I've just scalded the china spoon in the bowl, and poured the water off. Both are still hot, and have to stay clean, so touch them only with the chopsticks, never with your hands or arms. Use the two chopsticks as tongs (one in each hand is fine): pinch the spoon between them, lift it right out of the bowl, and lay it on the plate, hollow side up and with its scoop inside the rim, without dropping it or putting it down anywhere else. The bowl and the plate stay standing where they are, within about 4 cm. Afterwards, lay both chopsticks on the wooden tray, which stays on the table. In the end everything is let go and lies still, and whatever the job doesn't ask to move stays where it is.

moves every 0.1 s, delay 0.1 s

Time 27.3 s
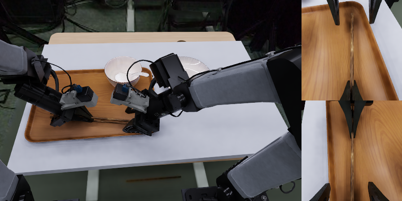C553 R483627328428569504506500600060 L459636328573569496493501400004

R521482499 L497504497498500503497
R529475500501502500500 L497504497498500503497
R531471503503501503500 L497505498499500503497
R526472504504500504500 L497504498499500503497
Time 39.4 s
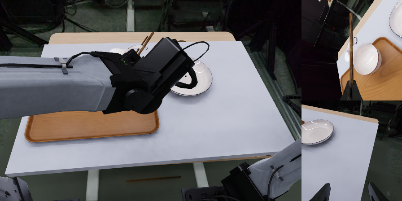C553 R596607340460553575589501546060 L485595349479545587560576475004

hold
L513500501500503500497
L526501501500506500497
L538504502500509500497
L543511503498511503497
L544517503497513505497
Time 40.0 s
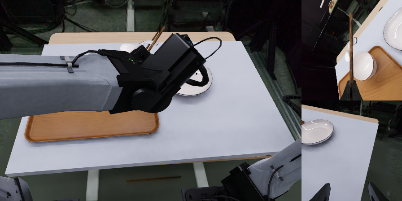C553 R596607340460553575589501546060 L493592349485542589562575475004

L546517503496514505497
L547517502496515506497
L549517502496515506497
L549518502497515506497
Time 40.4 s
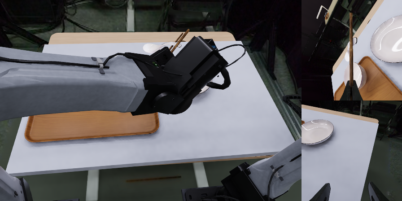C553 R596607340460553575589501546060 L509593350497542591558575467004

L549519502497515506497
L547523501497515506497
L546527501497515506497
L533526500496512506497
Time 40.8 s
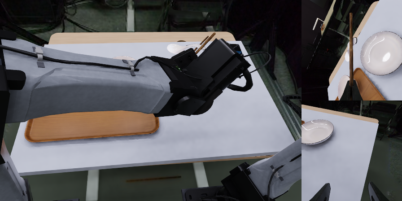C553 R596607340460553575589501546060 L522594351507541591554575462004

L524532500496510506497
L520534501497508505497
L518536500497507505497
L514536499496506506497
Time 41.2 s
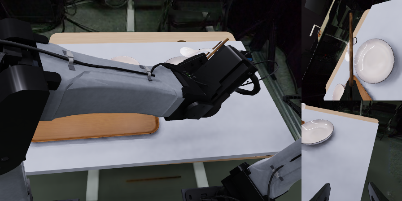C553 R596607340460553575589501546060 L530598351513541590551575458004

L510534498496505506497
L507532498497505505497
L505532498497504505497
L503535497496504506497
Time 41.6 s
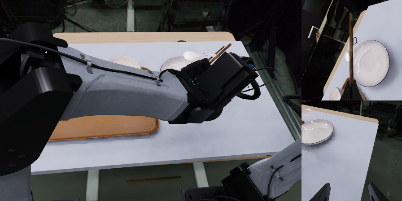C553 R596607340460553575589501546060 L532600352515540590551575458004

L501539497496504507497
L500541496496504507497
L499542495495504508497
L498541495495504509497
